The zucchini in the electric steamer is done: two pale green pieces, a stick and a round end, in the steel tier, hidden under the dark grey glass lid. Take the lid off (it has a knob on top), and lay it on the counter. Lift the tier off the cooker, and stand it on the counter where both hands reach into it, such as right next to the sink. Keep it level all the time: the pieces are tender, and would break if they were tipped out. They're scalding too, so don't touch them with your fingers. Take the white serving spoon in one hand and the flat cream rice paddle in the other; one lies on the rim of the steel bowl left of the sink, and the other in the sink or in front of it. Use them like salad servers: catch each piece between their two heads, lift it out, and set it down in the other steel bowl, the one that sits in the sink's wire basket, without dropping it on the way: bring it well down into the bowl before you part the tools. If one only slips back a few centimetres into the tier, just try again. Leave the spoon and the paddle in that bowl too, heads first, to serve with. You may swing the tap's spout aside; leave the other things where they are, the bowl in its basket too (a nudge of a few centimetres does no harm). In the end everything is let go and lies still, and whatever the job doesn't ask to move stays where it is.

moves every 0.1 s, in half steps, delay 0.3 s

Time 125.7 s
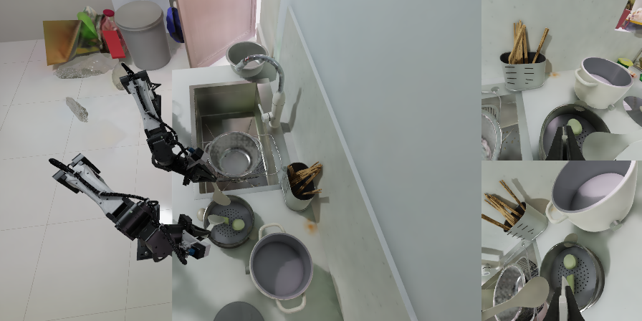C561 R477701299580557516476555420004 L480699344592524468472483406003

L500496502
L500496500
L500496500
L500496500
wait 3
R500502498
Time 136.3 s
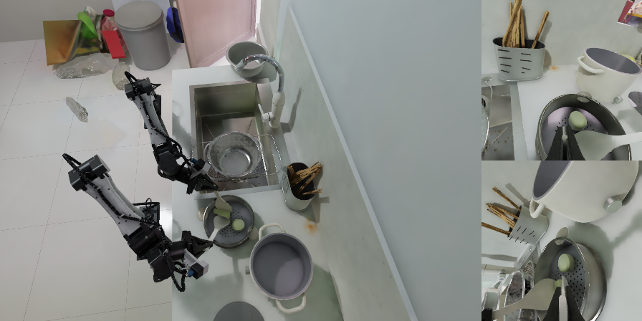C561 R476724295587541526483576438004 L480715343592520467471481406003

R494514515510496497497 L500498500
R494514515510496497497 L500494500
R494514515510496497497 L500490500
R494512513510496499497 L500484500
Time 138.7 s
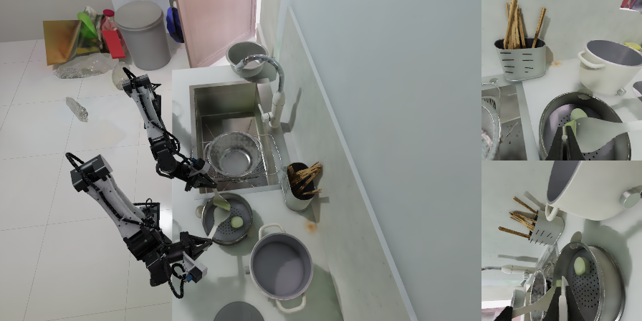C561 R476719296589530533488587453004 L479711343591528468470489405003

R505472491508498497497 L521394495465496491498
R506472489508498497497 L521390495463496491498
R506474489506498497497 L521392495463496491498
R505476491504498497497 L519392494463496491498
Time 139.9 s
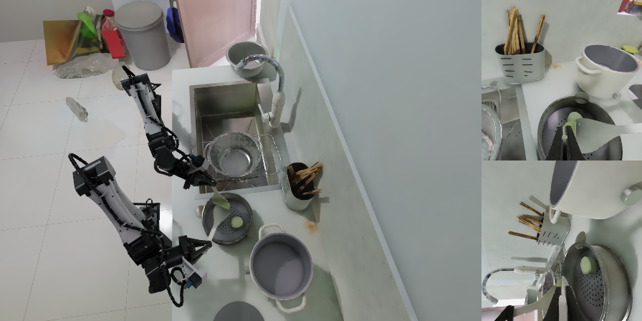C561 R476718294589526537489592462004 L479705343590529468470488405003

R502488498 L505452493479500493498
L499476490484500496498
R499502504 L498486488488502496498
R497504504 L498488488490502497498
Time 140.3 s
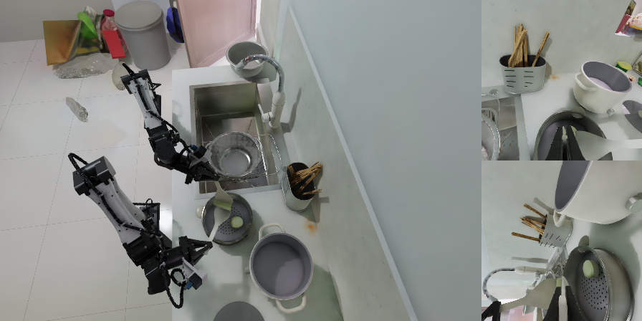C561 R477715293590524536492591460004 L482696344592523468472480406003

R497504504 L496488487490502497498
R497504504 L495500491
L494520497508502503498
L496530499512502504498
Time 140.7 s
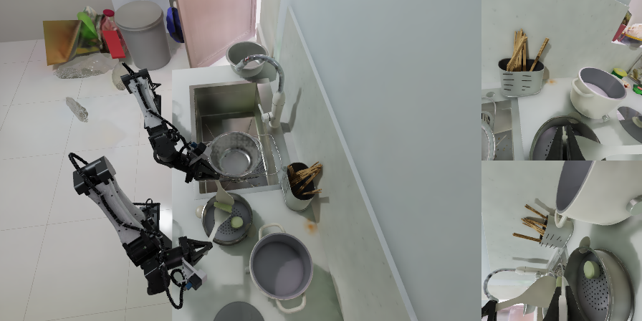C561 R477715293590524536492591460004 L483692344592519467472474407003

L500530502514500504498
L499530504514500504498
L499530504512500504498
L500528502512500504498
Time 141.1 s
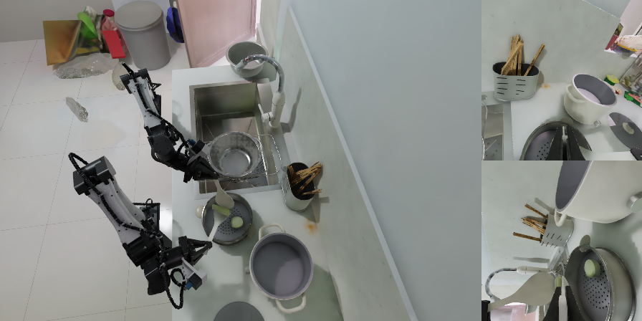C561 R477715293590524537491592461004 L482689342592516465471470409003

L500526502512500504498
L500524502510500503498
L500522502508500503498
L500516500506500501498
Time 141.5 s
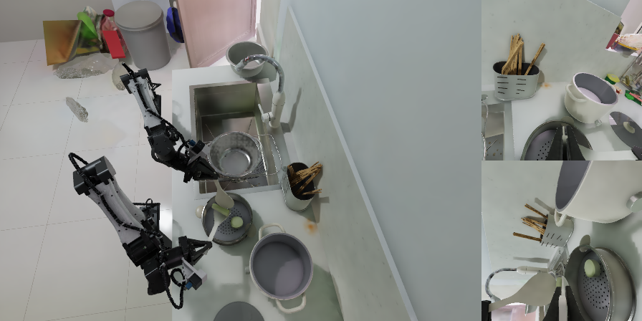C561 R477715293590524537491592461004 L482690343592517466471471409003

L500514500
L500512500
L500512500
L500508500
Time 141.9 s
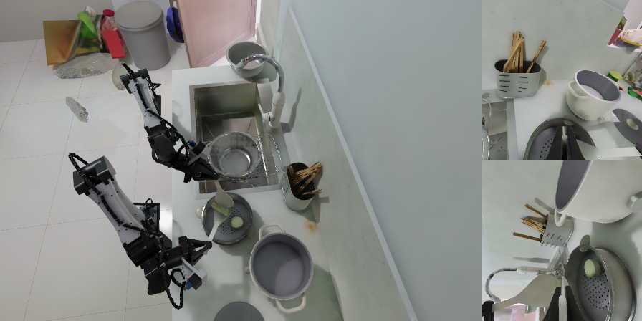C561 R477715293590524537491592461004 L482691343592519466471473408003

L502504498
hold
hold
hold
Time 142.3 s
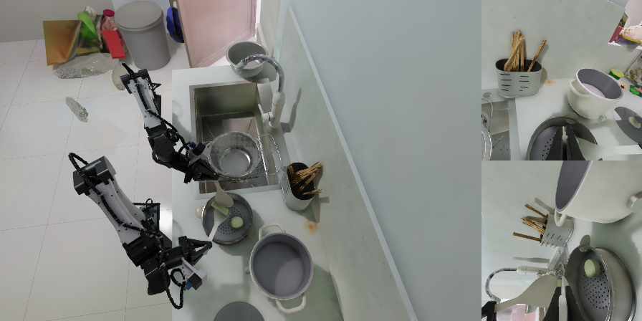C561 R477715293590524537491592461004 L482693343592519466471475408003

R504500501 L502502502
R506500503 L501500504
R511498508500496500497 L502500512498496500498
R519498513500494500497 L503498521498492498498
R527498524500492500497 L504492533496488497498
R533496529500490500497 L504490547496486497498
R535494537502490500497 L502486559496482497498
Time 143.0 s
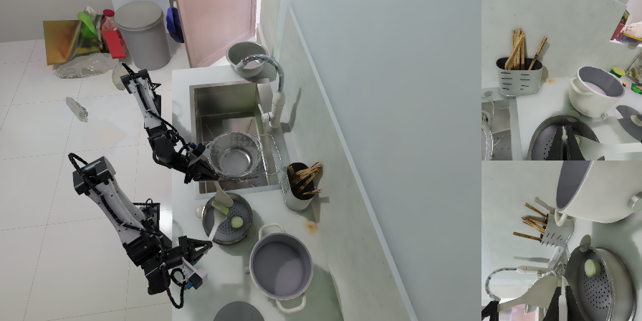C561 R477715294589524538492592461004 L482694343592520466471476407003

R537494541506488501497 L503480569496480497498
R538492545506488499497 L504478573496478497498
R540490546506488499497 L506480575494478497498
R542490548506490499497 L506482577494476497498
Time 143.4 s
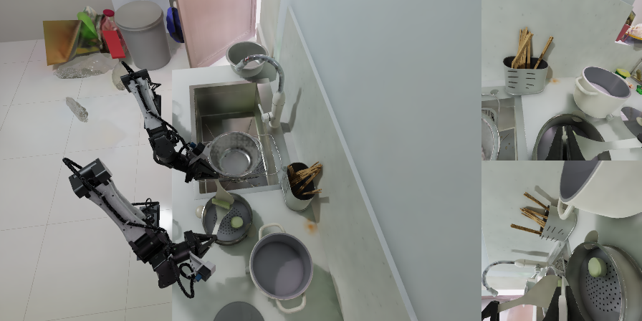C561 R481716300586526544494591458004 L482696347594519470475476406003

R544488550504490499497 L508482580494476497498
R543486554504488499497 L507482582494476497498
R545486556504488497497 L507484584494474497498
R546482561504488497497 L507480586493474495498
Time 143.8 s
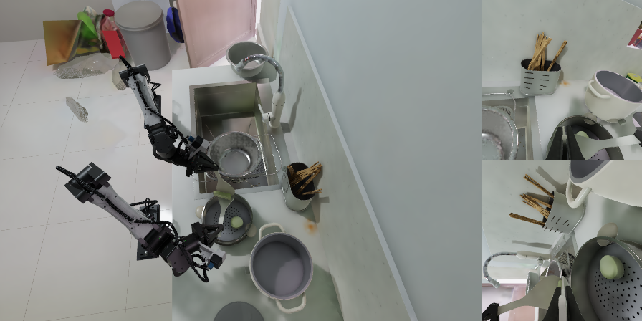C561 R486716309581526553497591459004 L481696355596518478482477404003

R550476563505486495497 L508478590491472495498
R554470568505484493497 L510474594489470494498
R559464570505484491497 L512468596487468492498
R550458547504490488497 L510464576487474492498
